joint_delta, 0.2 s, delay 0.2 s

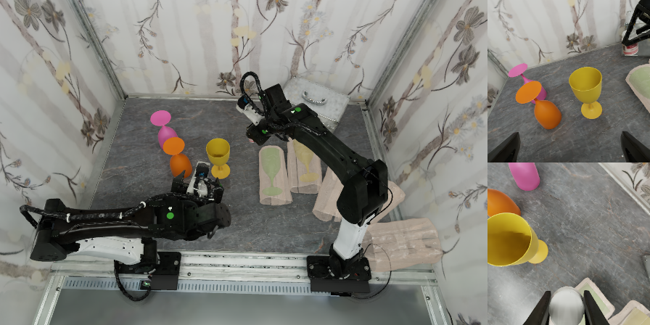R joints 34 103 99 -47 -8 -15, 381 -16 228, 41 45 -79, 78 -62 5, 29. L joints -81 60 49 -51 -67 -47, 189 133 248, 94 -2 -34, -10 -97 -22, 94. Camera -190 9 951, 53 0 -85, 2 -100 1

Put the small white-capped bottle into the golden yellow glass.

R573598637439528552487 L500500500500500500499
